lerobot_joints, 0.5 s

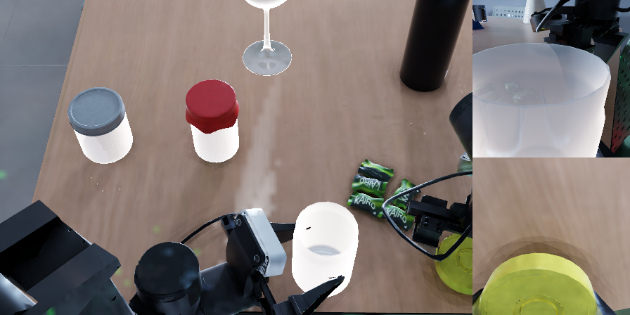R joints 14 109 76 -55 0 33, 339 -219 29, 1 1 -100, -31 -95 -1, 75. L joints -37 128 42 83 29 3, 332 -41 52, 43 -90 -4, -90 -43 -1, 70. Camera -1 5 705, 58 6 -81, 4 -100 -5
{"right_j1.pos": 13.8, "right_j2.pos": 109.1, "right_j3.pos": 76.4, "right_j4.pos": -55.3, "right_j5.pos": -0.3, "right_j6.pos": 32.5, "right_grip.pos": 86, "left_j1.pos": -36.7, "left_j2.pos": 127.5, "left_j3.pos": 42.0, "left_j4.pos": 83.0, "left_j5.pos": 29.2, "left_j6.pos": 2.9, "left_grip.pos": 81}

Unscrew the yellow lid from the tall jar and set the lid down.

{"right_j1.pos": 13.7, "right_j2.pos": 110.7, "right_j3.pos": 74.6, "right_j4.pos": -51.6, "right_j5.pos": -0.2, "right_j6.pos": 32.5, "right_grip.pos": 40, "left_j1.pos": -36.7, "left_j2.pos": 127.5, "left_j3.pos": 42.0, "left_j4.pos": 83.0, "left_j5.pos": 29.2, "left_j6.pos": 3.0, "left_grip.pos": 34}
